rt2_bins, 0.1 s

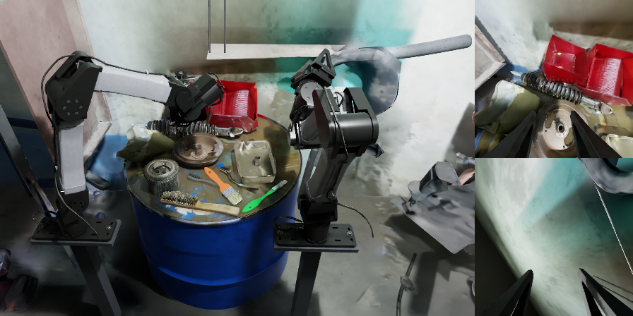R 349 -321 340, 84 -29 46, 54 46 -71, 68. L 351 56 162, 80 21 -56, 28 -96 4, 53. Camera -614 -133 790, 77 3 -64, 3 -100 0

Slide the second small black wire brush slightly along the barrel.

0 128 128 128 128 128 128 67 125 140 139 127 130 128 102
